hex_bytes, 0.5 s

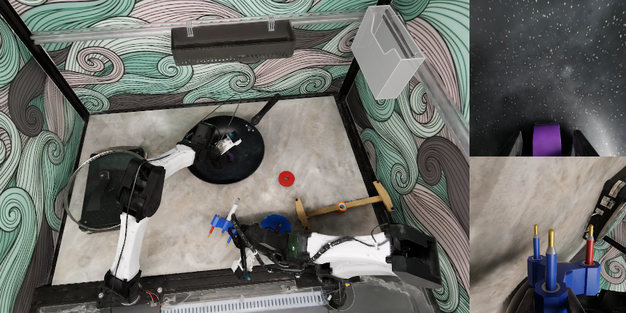R -23 867 251, -65 62 44, -71 -70 -6, 24. L -47 946 570, 57 76 32, 47 1 -88, 43. Camera 968, -2 86 52, 100 3 0

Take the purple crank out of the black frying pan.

800800800800800800FFF8058078077F8804834987
